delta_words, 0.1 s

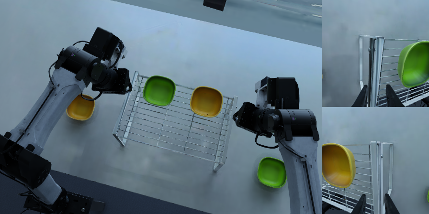R 225 845 247, -29 91 30, 89 37 -26, 29. L -106 853 343, 38 92 9, 92 -35 -19, 29. Camera 1057, 0 95 32, 100 0 0

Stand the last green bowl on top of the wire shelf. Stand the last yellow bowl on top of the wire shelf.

R right 23 down 9 near 9 tipaway 2 tipleft 1 open 1 L left 23 down 2 away 5 tipaway 3 cw 1 tipright 2 open 1
